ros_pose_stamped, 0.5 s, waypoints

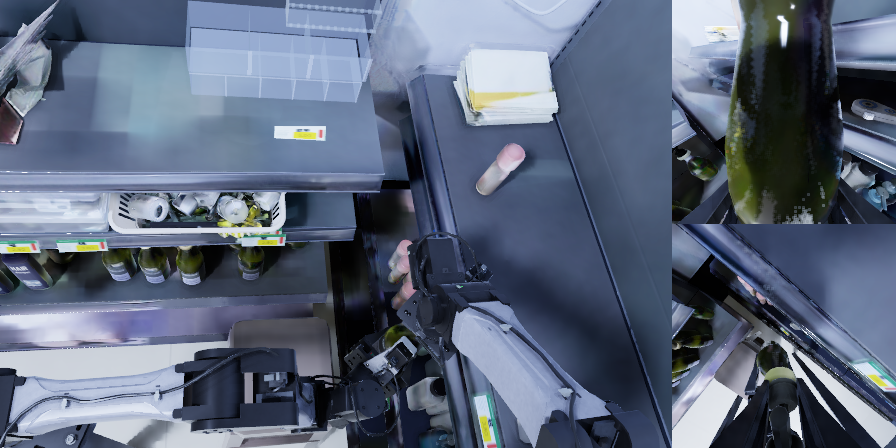R 306 -242 45, 27 -27 -93, -51 -86 10, 29. L 304 -224 -105, 84 -49 -22, -52 -85 -8, 66. Camera 4 0 828, 48 -4 -88, 25 -95 18
right_pose: {position: {x: 0.3064, y: -0.2416, z: 0.0454}, orientation: {x: 0.949, y: -0.250, z: 0.166, w: 0.096}}
right_gripper: {position: 0.0291}
left_pose: {position: {x: 0.3038, y: -0.2240, z: -0.1047}, orientation: {x: 0.744, y: -0.234, z: 0.609, w: 0.140}}
left_gripper: {position: 0.0662}

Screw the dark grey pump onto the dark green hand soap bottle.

right_pose: {position: {x: 0.3099, y: -0.2377, z: 0.0516}, orientation: {x: 0.921, y: -0.332, z: 0.183, w: 0.085}}
right_gripper: {position: 0.0000}
left_pose: {position: {x: 0.3065, y: -0.2211, z: -0.0968}, orientation: {x: 0.740, y: -0.218, z: 0.622, w: 0.133}}
left_gripper: {position: 0.0250}
